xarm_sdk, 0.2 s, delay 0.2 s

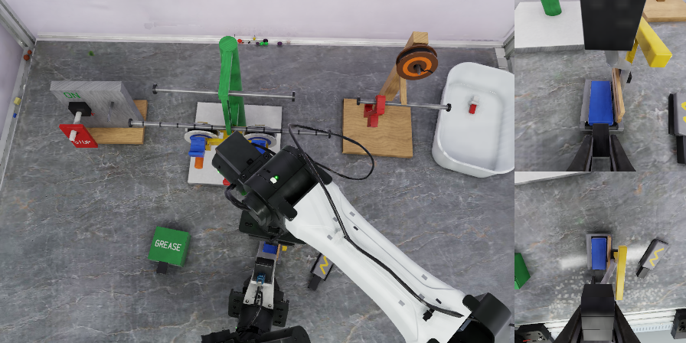R 274 -21 148, -2 0 -100, -17 -99 0, 22. L 216 -10 38, 83 -15 -54, -16 -99 4, 16. Camera 142 2 817, 33 1 -94, 3 -100 0
right.set_servo_cartesian([274.0, -20.6, 147.9, 179.9, 1.3, -9.6])
right.set_gripper_position(202)
left.set_servo_cartesian([216.3, -10.1, 38.4, 175.8, -57.2, -5.6])
left.set_gripper_position(144)

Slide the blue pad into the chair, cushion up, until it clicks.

right.set_servo_cartesian([271.5, -28.2, 118.6, 175.5, 4.2, -10.2])
right.set_gripper_position(99)
left.set_servo_cartesian([230.8, -9.7, 40.6, 177.7, -58.2, -6.2])
left.set_gripper_position(0)
